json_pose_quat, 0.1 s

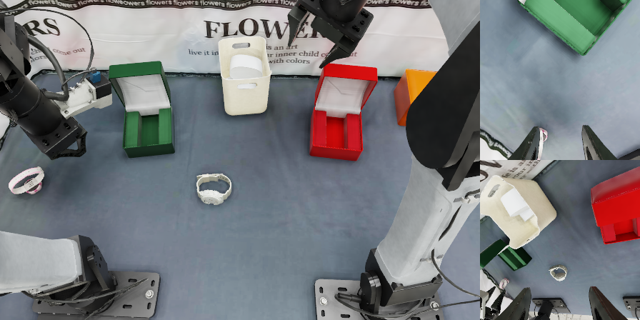R 349 -106 224, 7 29 -96, -45 -85 -29, 59. L 232 300 107, 15 -2 -99, -68 -73 -8, 43. Camera -84 -15 607, 50 3 -86, 4 -100 -1
{"right": {"position": [0.349, -0.106, 0.224], "rotation": [0.149, -0.961, 0.235, 0.000], "gripper": 0.059}, "left": {"position": [0.232, 0.300, 0.107], "rotation": [0.016, -0.928, 0.365, -0.074], "gripper": 0.043}}

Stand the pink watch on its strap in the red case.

{"right": {"gripper": 0.060}, "left": {"position": [0.216, 0.344, 0.102], "rotation": [0.031, -0.926, 0.376, 0.008], "gripper": 0.044}}
